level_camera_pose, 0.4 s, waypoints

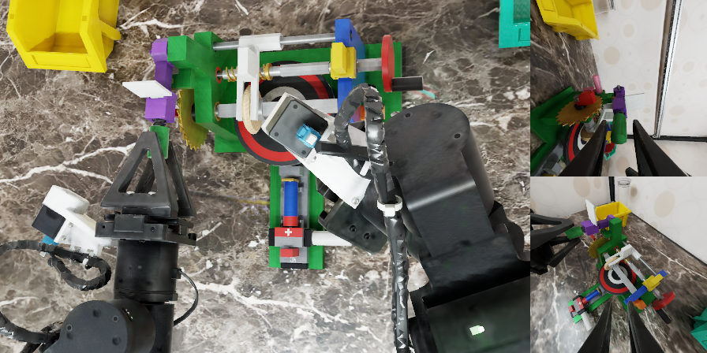R -113 516 67, -66 58 48, 59 0 81, 22. L -284 519 68, 2 10 99, 14 -99 10, 35. Camera 692, -31 95 8, 95 32 0
R472629267434558548559500581022 L429630267502510599514401510035

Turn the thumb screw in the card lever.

R472629267434558549559500581022 L429630267503510599514401510029
